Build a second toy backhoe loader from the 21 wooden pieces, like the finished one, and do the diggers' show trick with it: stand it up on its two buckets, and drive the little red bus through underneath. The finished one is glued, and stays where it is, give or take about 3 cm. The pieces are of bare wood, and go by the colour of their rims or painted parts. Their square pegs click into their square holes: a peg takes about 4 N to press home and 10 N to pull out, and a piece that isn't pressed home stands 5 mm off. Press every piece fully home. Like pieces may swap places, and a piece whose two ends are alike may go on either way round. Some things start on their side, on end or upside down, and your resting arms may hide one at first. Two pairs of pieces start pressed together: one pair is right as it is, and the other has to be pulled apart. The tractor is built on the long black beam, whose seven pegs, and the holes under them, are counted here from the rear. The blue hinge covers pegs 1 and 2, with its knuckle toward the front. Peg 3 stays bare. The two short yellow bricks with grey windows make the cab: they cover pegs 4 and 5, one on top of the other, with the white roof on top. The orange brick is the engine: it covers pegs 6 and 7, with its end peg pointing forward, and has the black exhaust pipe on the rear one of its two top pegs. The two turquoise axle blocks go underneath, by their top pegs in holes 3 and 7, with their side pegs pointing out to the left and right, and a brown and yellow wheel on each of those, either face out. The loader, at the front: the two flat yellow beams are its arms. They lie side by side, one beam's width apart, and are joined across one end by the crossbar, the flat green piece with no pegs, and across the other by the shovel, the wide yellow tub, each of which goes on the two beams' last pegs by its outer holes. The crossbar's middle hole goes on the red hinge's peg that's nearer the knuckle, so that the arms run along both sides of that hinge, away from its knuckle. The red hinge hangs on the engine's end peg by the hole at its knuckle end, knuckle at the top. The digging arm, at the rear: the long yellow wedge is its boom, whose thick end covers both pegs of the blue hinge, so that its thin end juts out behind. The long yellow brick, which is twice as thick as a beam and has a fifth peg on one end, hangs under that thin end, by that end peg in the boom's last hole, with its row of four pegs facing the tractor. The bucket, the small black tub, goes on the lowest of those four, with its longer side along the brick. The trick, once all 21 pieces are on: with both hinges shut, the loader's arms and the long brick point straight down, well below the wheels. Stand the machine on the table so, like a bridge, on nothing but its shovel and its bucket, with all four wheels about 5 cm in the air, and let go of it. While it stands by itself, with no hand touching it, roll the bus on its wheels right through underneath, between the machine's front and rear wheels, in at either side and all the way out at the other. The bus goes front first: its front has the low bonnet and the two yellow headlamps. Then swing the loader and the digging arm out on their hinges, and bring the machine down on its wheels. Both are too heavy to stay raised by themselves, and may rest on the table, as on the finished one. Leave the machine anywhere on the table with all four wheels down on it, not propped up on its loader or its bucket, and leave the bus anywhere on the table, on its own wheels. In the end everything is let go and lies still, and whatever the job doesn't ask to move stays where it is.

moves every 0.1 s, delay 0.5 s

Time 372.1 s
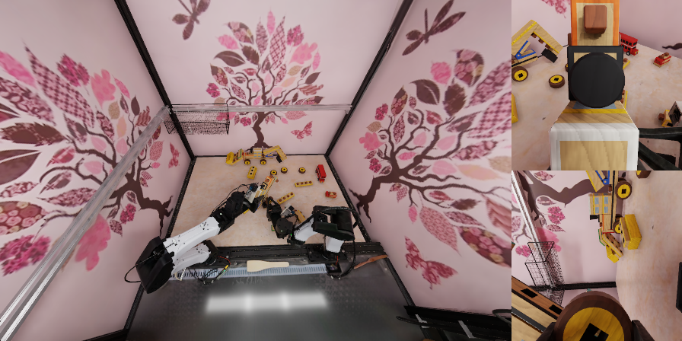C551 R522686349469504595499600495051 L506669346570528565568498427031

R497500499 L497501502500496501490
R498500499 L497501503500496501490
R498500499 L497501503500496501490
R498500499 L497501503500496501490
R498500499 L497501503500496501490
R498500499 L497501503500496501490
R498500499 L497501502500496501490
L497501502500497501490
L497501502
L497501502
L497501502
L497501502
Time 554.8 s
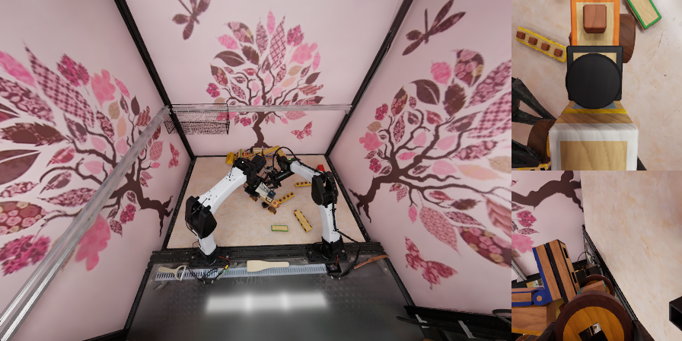C551 R508684372415533459536593500051 L506670348532595500440520422031

L499499497
L499499497
L499499497
L499499497
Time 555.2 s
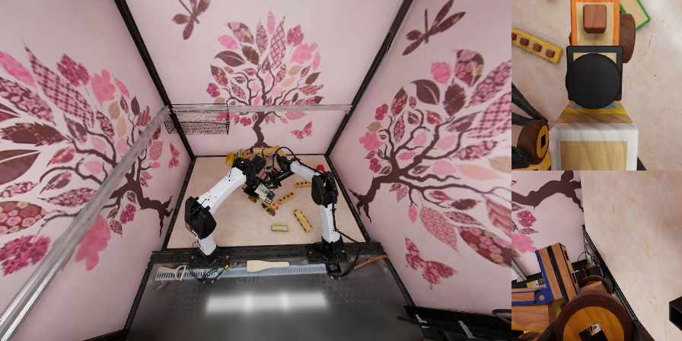C551 R508684372415533459536593500051 L504670346531595498440518422031

L499499497
L499499497
L499499497
L499499498
L499499498
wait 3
R497501497
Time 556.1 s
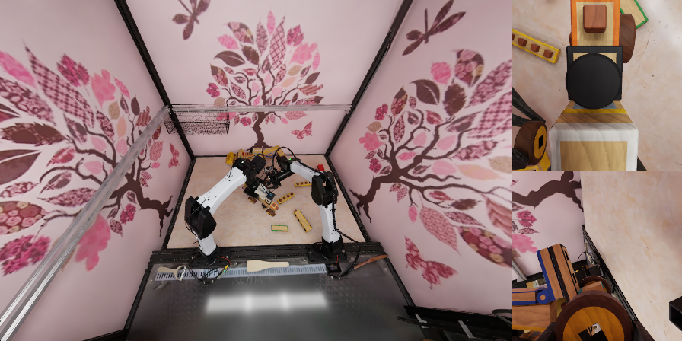C551 R508684372415533459536593500051 L504670346530595497440517422031

R495503494499500501490
R490504490
R487504488
R487503490
R488501494501502502490
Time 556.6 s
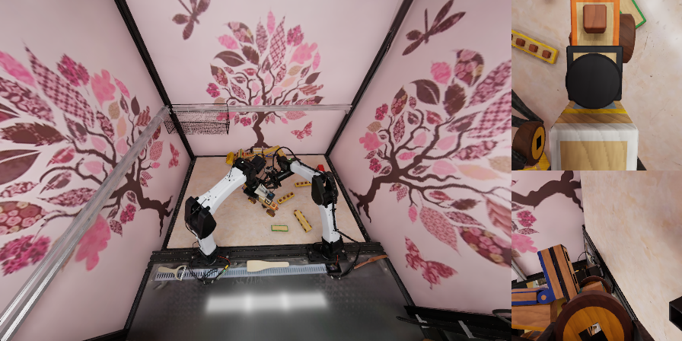C551 R508684372415533459537593500051 L504670345530595496440516422031

R491500500
R493500502
R493500503
R494500501
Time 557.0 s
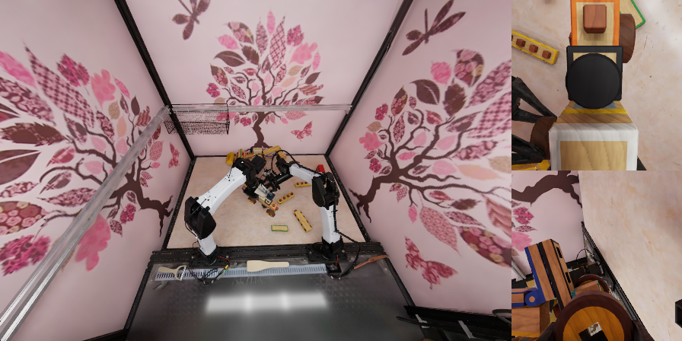C551 R506686366416533457537593498051 L504670345530595496440516422031

R495500502
R497499503
R498499504
R499500503
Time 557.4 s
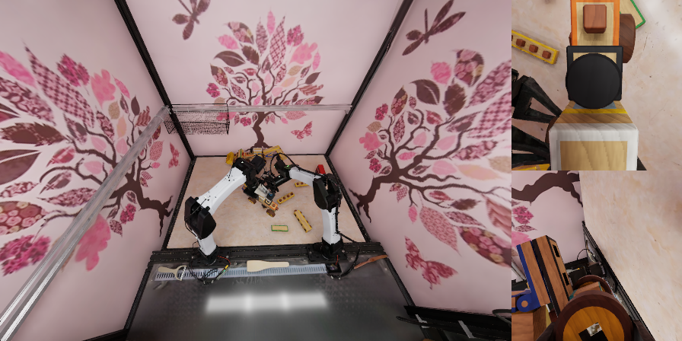C551 R504686364415532458536593497051 L504670345530595496440516422031

R499500503
R499500503
R499500503
R499500503
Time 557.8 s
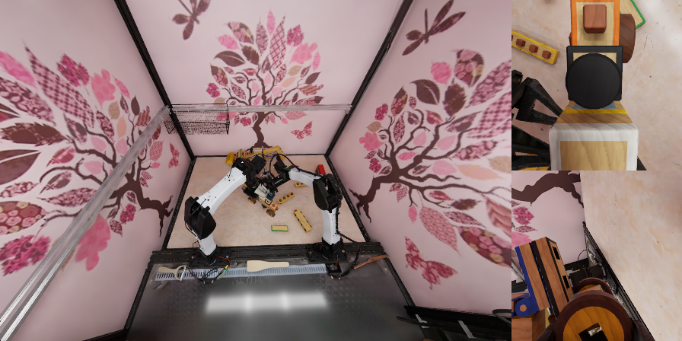C551 R503686364415532458536593497051 L504670345530595496440516422031

R499500503
R499500503
R500500502
hold
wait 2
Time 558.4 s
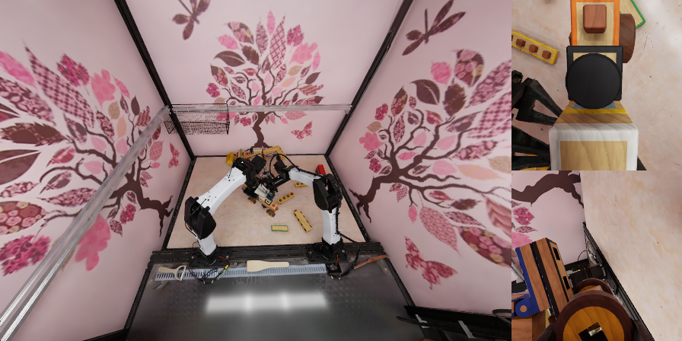C551 R503686364415532459536593497051 L504670345530595496440516422031

R500499501500499500490
R499499500501498500490
R499499500
R498498502
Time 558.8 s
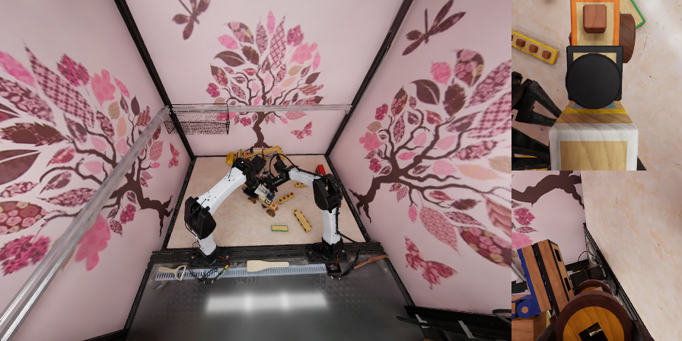C551 R503686364414532459536593498051 L504670345530595496440516422031

R498500502
R498500502
R498501502
R498501503
R498501503
R498501503
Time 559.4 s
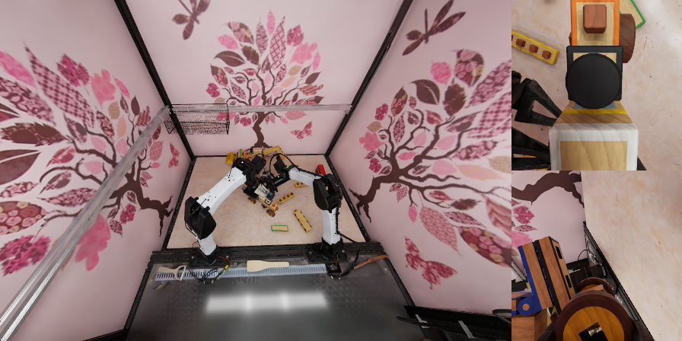C551 R503686364415532458536593498051 L504670345531595496440516422031

R497501503
R497501503
R498502502
R498504501
R498504501
R499504501
R499504501
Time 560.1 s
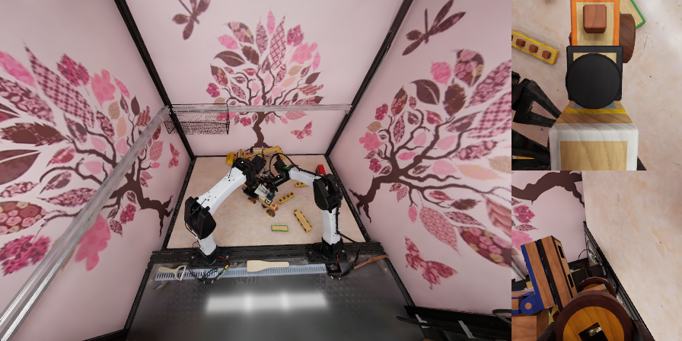C551 R503685364415532458535594499051 L504670345531595496440516422031

R498504501
R498504501
R498504501
R498504501
R498504501
R498504501
R499504502
R499504502
R500505501
R500506500
R500506500
R500506500
R500506500
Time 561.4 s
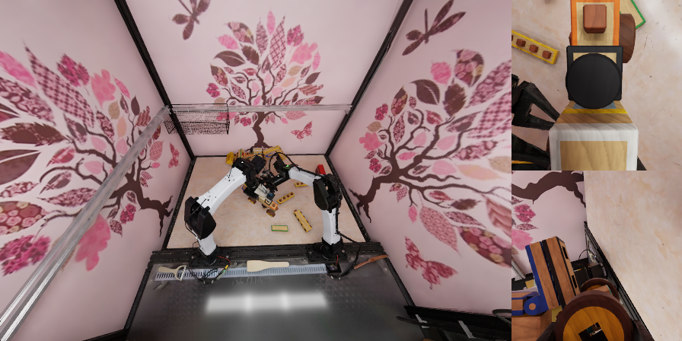C551 R502684364415532458535594501051 L504670345531595496440516422031

R500506500
R500506500
R500504500
R500502500
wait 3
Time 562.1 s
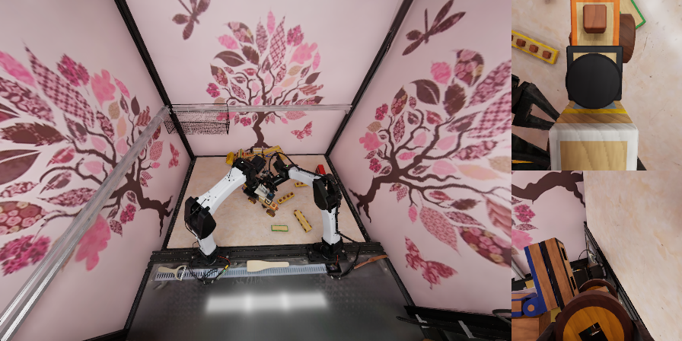C551 R502685365415532458535594500051 L504670345531595496440516422031

hold
R500500499
R499500498
R498500497500499500490
R497500497
R498500496
R498500497500499500490
R498500497
R497500496
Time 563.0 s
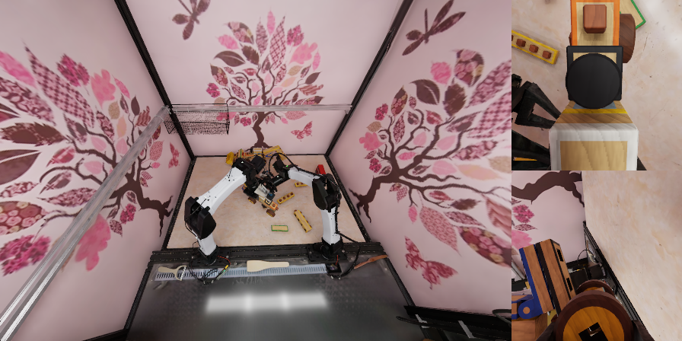C551 R502686364415532458535594500051 L504670345531595496440516422031

R496500495499498500490
R496500495
R496500495 L502499502
R496499494 L502499502
R497499495 L502499503
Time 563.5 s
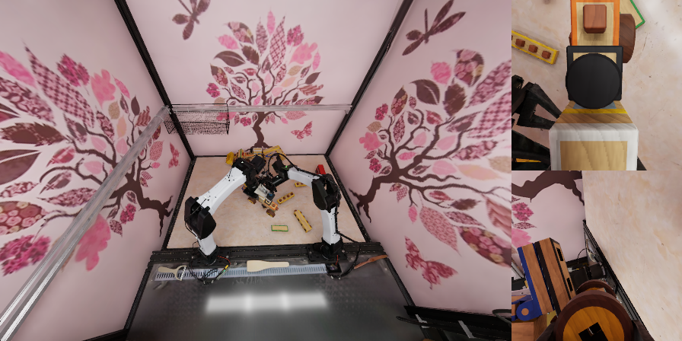C551 R501686363416532457535594500051 L504670345530595496440516422031

R497499495 L503499503
R498499495 L503499504
R498499496 L503499504
R498499496 L503499504
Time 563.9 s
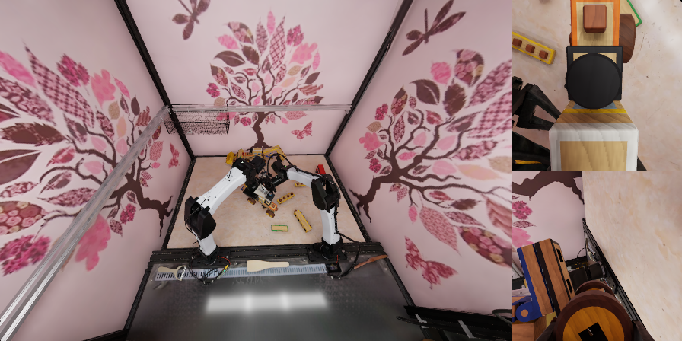C551 R500686363416532456535594501051 L504670345530595495440515421031

R498499496 L503499504
R498499496 L503499504
R498499496 L503499504
R499499496 L503499504
R499499496 L503499504
R499500496 L503499504
R499500496 L503499504
R500500496 L503499504
R506500503500501500490 L503499504
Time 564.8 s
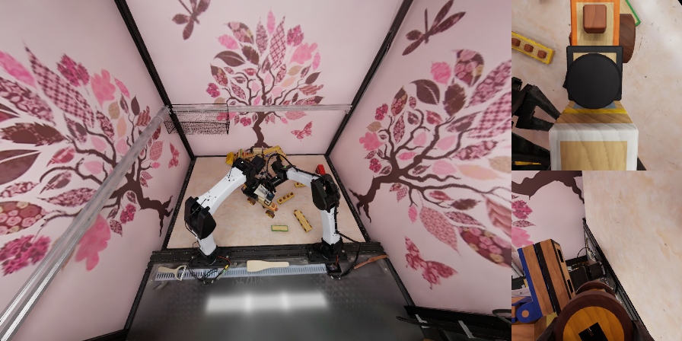C551 R500686363416532456535594500051 L503670344529595495440514421031

R512500510500503500490 L503499504
R513500511500503500490 L503499504
R513500511500503500490 L503499503
R510500508 L501500502
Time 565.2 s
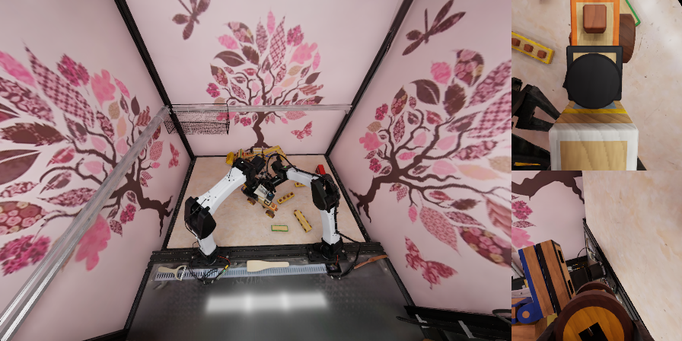C551 R500686363416532456535594500051 L503670344529595495440514421031

R507500506 L499500499
R505500506 L498501498
R505500505 L498501497
R503500504 L498501497
R501500502 L498501497
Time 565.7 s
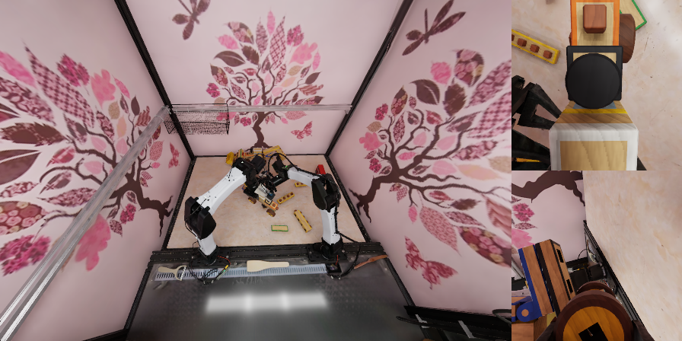C551 R502686365415531458535594500051 L505670346531595497441517421031

R501500501501500499490 L498501497
R501500500 L498501497
L498501497
L498501497
L498501497
L498501498
L498501498
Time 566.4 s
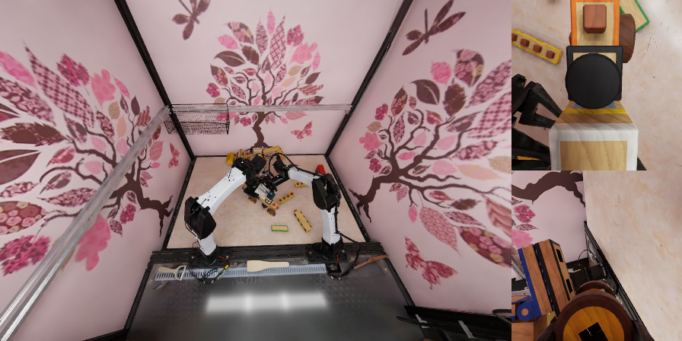C551 R502686365415531458535594499051 L505669346531595497441517421031

L498501498
L498501498
L498502498
L498502498
R500502502 L498502498
R500501501 L498502498
L498502498
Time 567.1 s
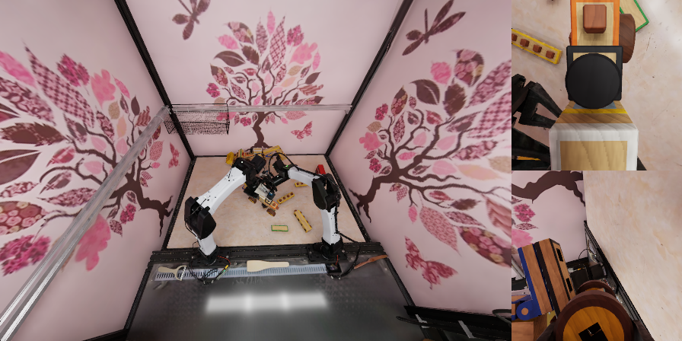C551 R502685364415531457535594499051 L505669346531595497440518422031

L498502498
L498502498
L498502498
L498502498
L499502498
L499502498
L499501498
L499502499
L499501499
L499502498
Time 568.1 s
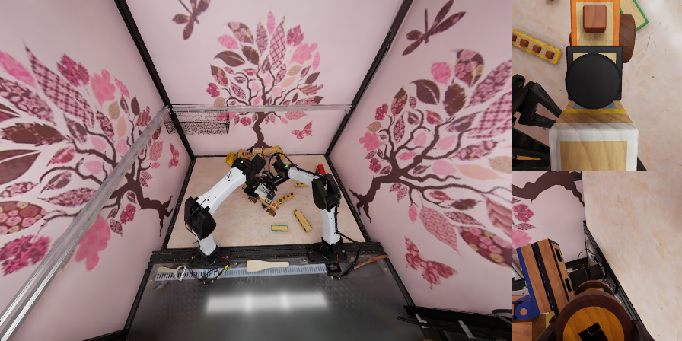C551 R502686364415532458536593500051 L505669346531595497440517422031

L499502498
L499502499
L499502498
L499502498
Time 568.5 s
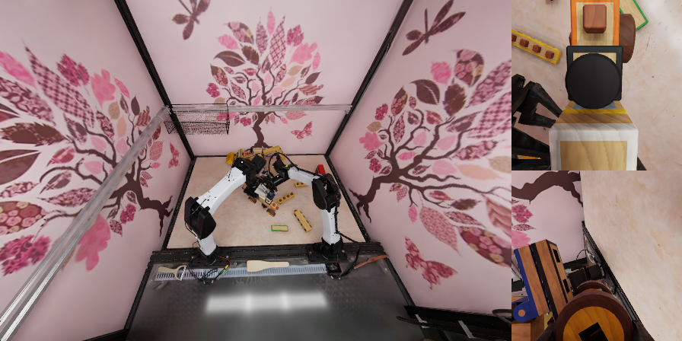C551 R502686365416533458536593500051 L504669346531595497440517422031

L499502498
L499501498
L499502498
L499501499
L499502499
L499502498
L499501499
L499502499
L499501499
R503498503501500502490 L499501499
R505498506502500503490 L499502499
R507497508503499504490 L499501499
R507496508504498505490 L499501499
R506496508503499505490 L499501499
R504498508502499505490 L499502499
R500501504501499504490 L499501499
R497502501 L499501499
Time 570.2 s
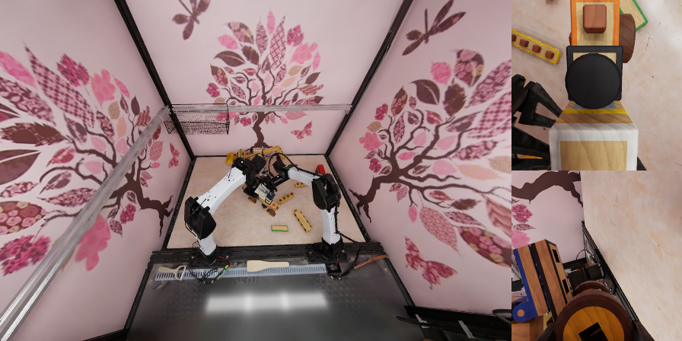C551 R502686364415533458535594502051 L504669346531595497440517422031

R497503502 L499501499
R499503502 L499501499
R500502502 L499502499
R500502502 L499501499
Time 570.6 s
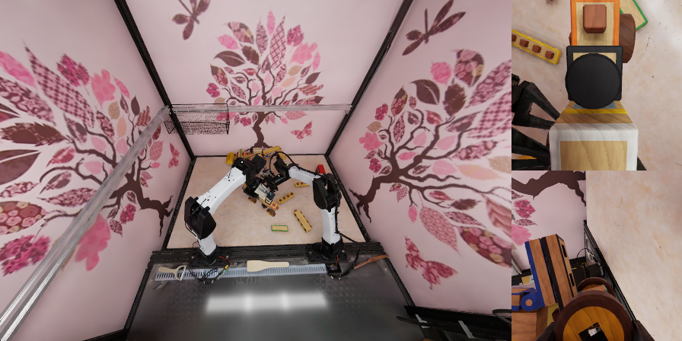C551 R503684365415532458532594505051 L504669346531595497440517422031

R500502502 L499501499
R500502501 L499501499
R500503502 L499502499
R500502501 L499501499
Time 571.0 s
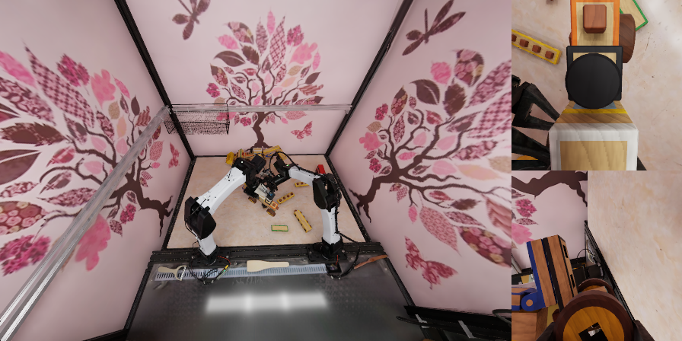C551 R503684365415531458531595507051 L504669346531595497440517422031

R500502501 L499501499
R500502501 L499501499
R500502501 L499501499
R500502501 L499502499
R500503501 L499502499
R500503501
R501504502
R501505502
R501505501
R500505501
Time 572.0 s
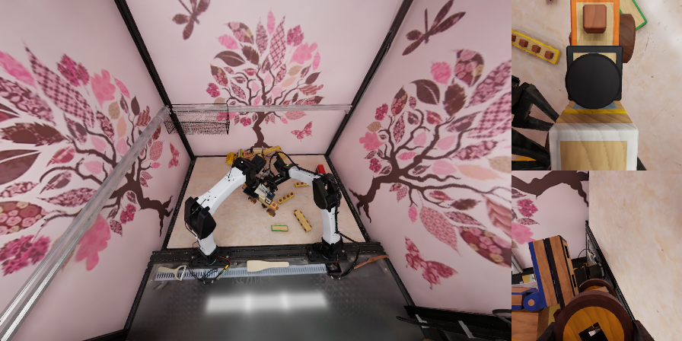C551 R503684365414530458530595506051 L504669346531595497440517422031

R500505501
R501505501
R501505502
R501505502
R501505501
R500505501
R500505501
R501505501
R501505502
R501505502
R501505501
R501505501
R500505501
R501505501
R501505501
R501505502
R501505501
R500505501
R499506500
R498508499498499499490
R498507499
R498507499
R499505499
R499505499
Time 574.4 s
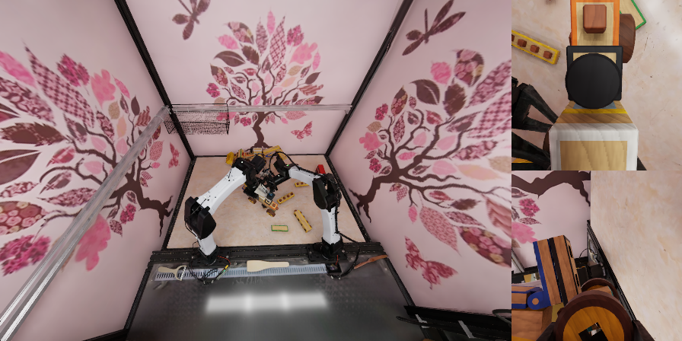C551 R503684365414529458530595506051 L504670345531595497440517422031

R498504499
R498504499
R498504500
R498505499
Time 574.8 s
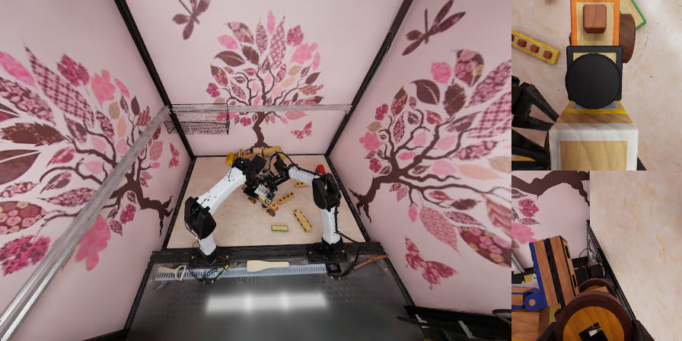C551 R503684365414529457530595505051 L504670345531595497440517422031

R498504499
R498504499
R498504499
R499504499
R498505499
R498504500
R498503500
R499502500
R499502500
R499502500
R498502500
R499502501
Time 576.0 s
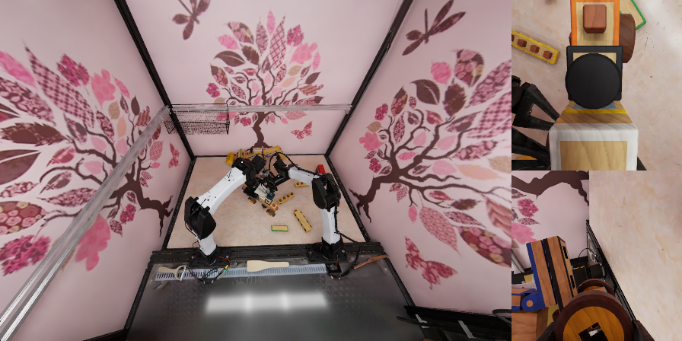C551 R503685365415529457530595505051 L504670345531595497440517422031

R499502500
R499502500
R498502501
R499502501
R498502501
R499502501
R498501501
R498501501
R498501501
R499501501
R499501501
hold
hold
R498499501
R498499501
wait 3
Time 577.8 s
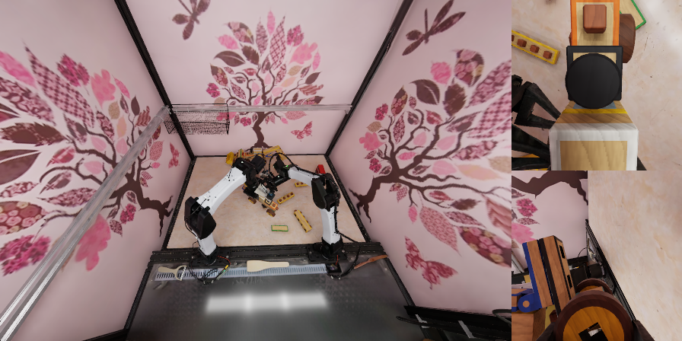C551 R503686365415529457531595504051 L504670345531595497440517422031

hold
hold
hold
hold
R499500499
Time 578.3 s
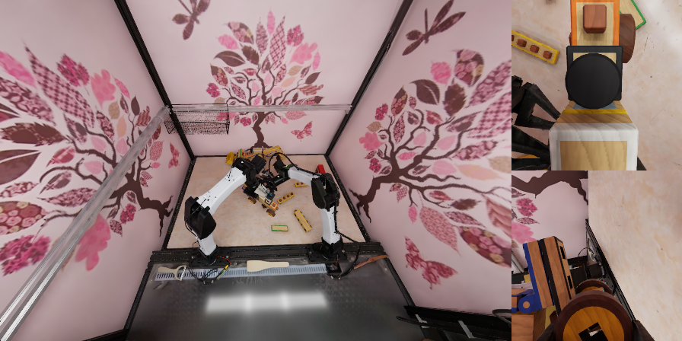C551 R502685365415529457530595505051 L504670345531595497440517422031

R499500498
R498501497500499500490
R498501496
R498501496
R497501496499499500490
R498501496
R498501496
R497501496499499500490
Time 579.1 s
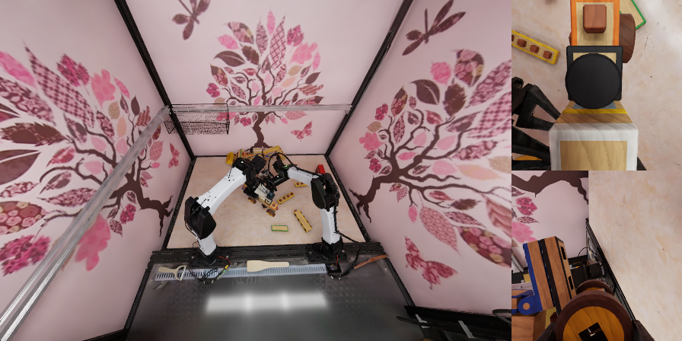C551 R502685364415529456530595505051 L504670345531595497440517422031

R497501495
R496501494
R496501494499498500490 L501499502
R497501494 L502499502
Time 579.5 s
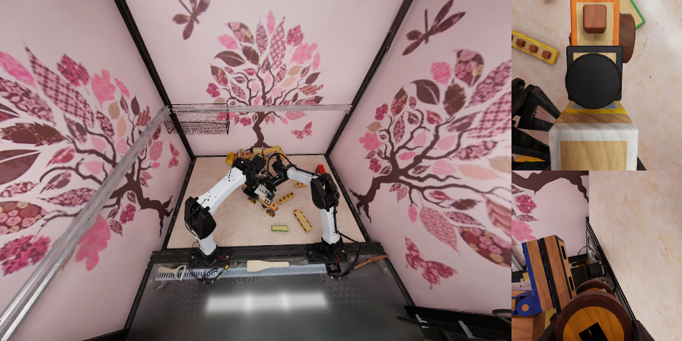C551 R501685364416529455530595506051 L504670345530595496440516422031

R498501495 L502499502
R499500496 L502499503
R499500496 L502499503
R499500496 L503498503
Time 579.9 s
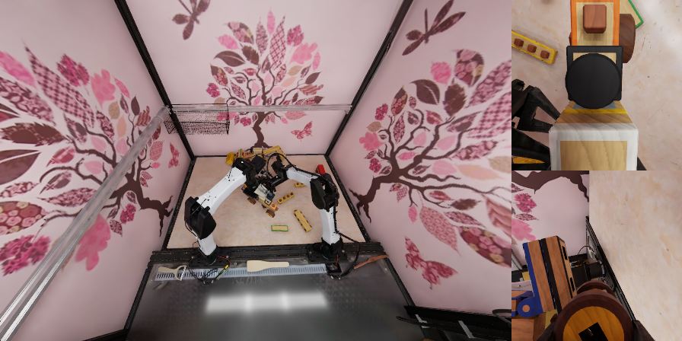C551 R500685363416529455530595507051 L504670345530595495440515421031

R499500496 L503498503
R499500496 L503498503
R499500496 L503498503
R499500496 L503498503
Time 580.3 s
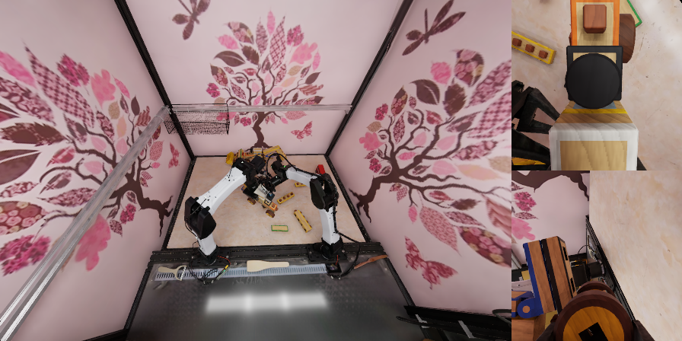C551 R500685363416529454529595507051 L504670345530595495440515421031

R499500496 L502498503
R499500496 L502498503
R499500496 L503498503
R499500497 L503498503
R499500497 L503498503
R500500497 L503498504
R506500504499502500490 L503498504
R512500511499504500490 L503498504
R513500512499505500490 L503498504
R513500512499505500490 L503498504
R511500510499504499490 L502498502
R509500507499503499490
R507501505499503499490
R507500506
R505500504
R504500502499501499490
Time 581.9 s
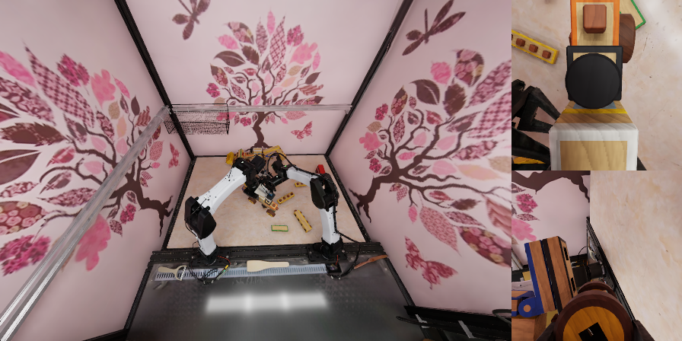C551 R501685364415529455529595506051 L504670346531595497440517421031

R503501501
R504500501
R503500503
R503500503
R504500503
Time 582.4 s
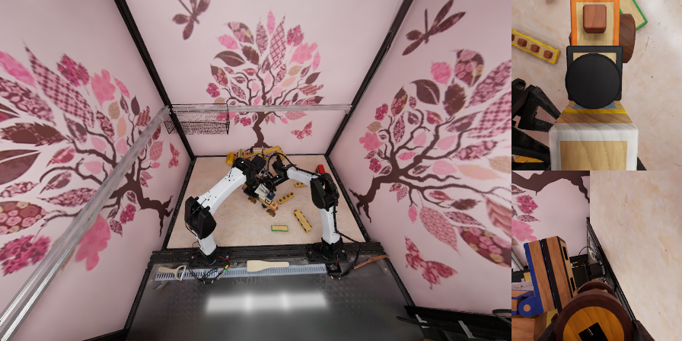C551 R501685364415529455529595505051 L504670346531595497440517421031

R504500503
R504500503
R503500503
R503500503
R504500503
R504500503
R504500503
R503500503
R503500503
R503500503
R504500503
R504500503
R504500503
R504500503
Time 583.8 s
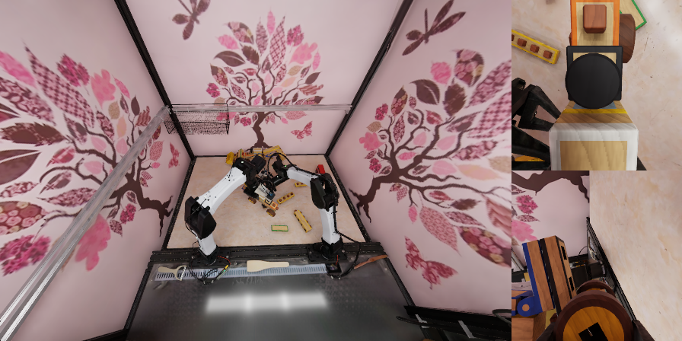C551 R501686364415529455530595505051 L504670345531595496440516421031

R504500503
R504500503
R504500503
R504500503
R503500503
R503500502
R502500501
R502499502
R502499502
R502499502
R504499504502501502490
R506499507504501504490
R507498508505500506490
R508498510507500508490
R507499508506500507490
R505500506505500506490
R501503502504499504490
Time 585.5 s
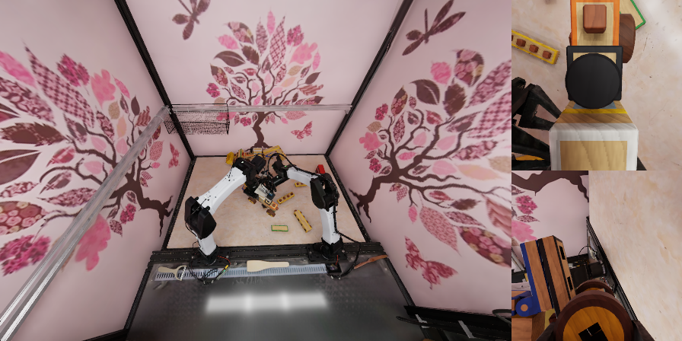C551 R501686364415528455530595504051 L504670345531595496440516421031

R498504499503499503490
R499504499502500502490
R500504500
R500501502
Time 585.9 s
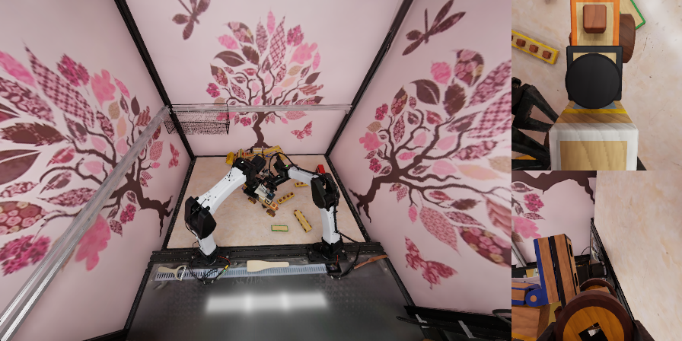C551 R503684365414525456524597509051 L504670345531595496440516421031

R500498502
R500498502
R500498501
R500498501
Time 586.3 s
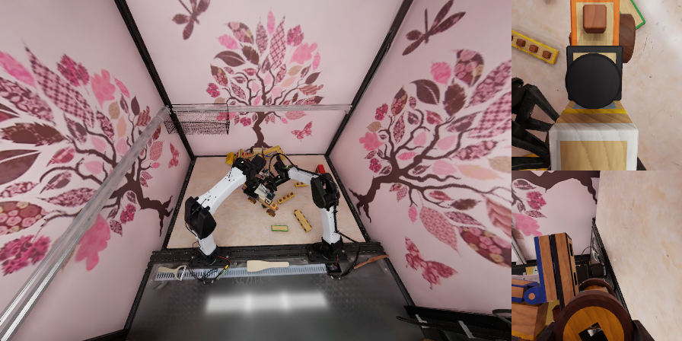C551 R503686365413524456522597510051 L504670345531595496440516421031

R501498501
R501498501
R501498501
R501498501
